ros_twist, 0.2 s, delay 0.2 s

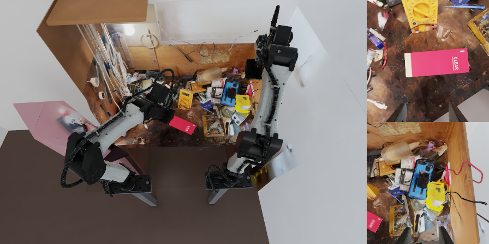R 330 -318 346, 59 -4 -81, -8 -100 -1, 30. L 276 35 153, 40 -27 -88, -57 -82 0, 46. Camera -193 -33 889, 50 0 -87, -4 -100 -2

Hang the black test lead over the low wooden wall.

finished: true
